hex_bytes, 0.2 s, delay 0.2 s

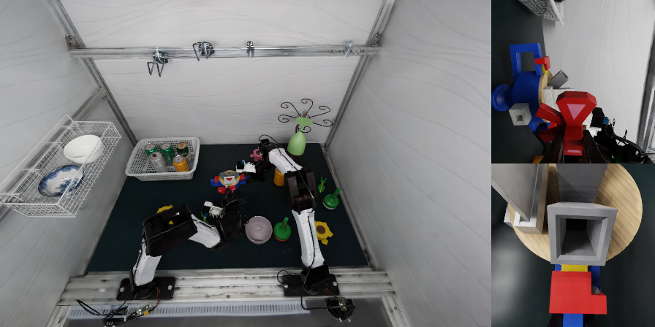R 10 815 586, -60 80 -6, -9 1 100, 12. L -75 741 468, -19 0 98, 7 -100 1, 15. Camera 882, 0 76 65, 100 0 0

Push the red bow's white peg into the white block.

800800800800800800FFF8087018268147B47FAFFF
